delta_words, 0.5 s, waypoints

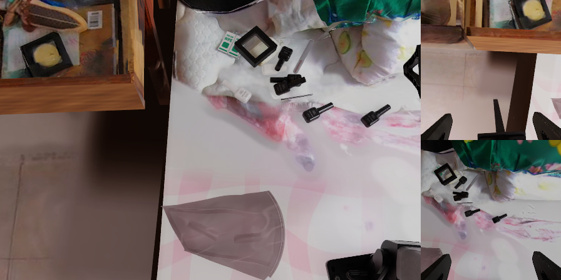R 326 506 265, -8 89 45, 99 0 17, 92. L -362 521 153, -3 91 40, 99 -1 10, 92. Camera 815, 0 96 29, 100 0 0

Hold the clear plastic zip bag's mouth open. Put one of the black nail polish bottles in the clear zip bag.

R left 17 down 22 away 9 tipnear 2 ccw 14 tipright 3 L right 67 down 12 near 19 tipaway 2 cw 14 close 1
